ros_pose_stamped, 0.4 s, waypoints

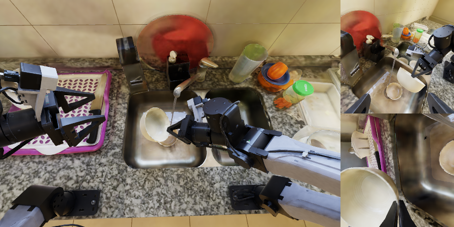R 204 -24 250, 29 78 -56, -12 -55 -83, 4. L 212 157 401, 45 -84 -30, -83 -52 22, 80. Camera 51 -11 710, 42 -2 -91, -3 -100 1
right_pose: {position: {x: 0.2035, y: -0.0239, z: 0.2501}, orientation: {x: -0.874, y: 0.119, z: -0.101, w: 0.461}}
right_gripper: {position: 0.0035}
left_pose: {position: {x: 0.2118, y: 0.1571, z: 0.4006}, orientation: {x: 0.735, y: -0.331, z: 0.468, w: 0.363}}
left_gripper: {position: 0.0797}

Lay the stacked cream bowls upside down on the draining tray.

right_pose: {position: {x: 0.1926, y: -0.0046, z: 0.3223}, orientation: {x: -0.789, y: 0.078, z: -0.090, w: 0.603}}
right_gripper: {position: 0.0000}
left_pose: {position: {x: 0.1904, y: 0.1263, z: 0.4179}, orientation: {x: 0.623, y: -0.410, z: 0.510, w: 0.429}}
left_gripper: {position: 0.0911}
